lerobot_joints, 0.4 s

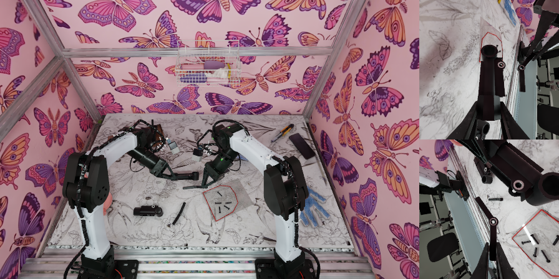R joints 29 114 98 -81 -44 -23, 257 -31 149, -43 57 -70, 56 -44 -70, 9. L joints -13 118 90 -75 52 45, 312 99 116, -31 -75 -59, -64 -29 71, 30. Camera -116 -51 884, 62 0 -78, 0 -100 -1
{"right_j1.pos": 29.1, "right_j2.pos": 114.4, "right_j3.pos": 97.8, "right_j4.pos": -81.1, "right_j5.pos": -44.2, "right_j6.pos": -22.7, "right_grip.pos": 10, "left_j1.pos": -12.7, "left_j2.pos": 117.8, "left_j3.pos": 89.9, "left_j4.pos": -74.7, "left_j5.pos": 52.3, "left_j6.pos": 44.8, "left_grip.pos": 33}

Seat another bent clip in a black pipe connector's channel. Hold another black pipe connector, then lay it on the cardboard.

{"right_j1.pos": 28.2, "right_j2.pos": 116.3, "right_j3.pos": 100.5, "right_j4.pos": -80.4, "right_j5.pos": -48.4, "right_j6.pos": -24.7, "right_grip.pos": 0, "left_j1.pos": -12.9, "left_j2.pos": 120.7, "left_j3.pos": 90.5, "left_j4.pos": -80.4, "left_j5.pos": 55.4, "left_j6.pos": 47.5, "left_grip.pos": 0}
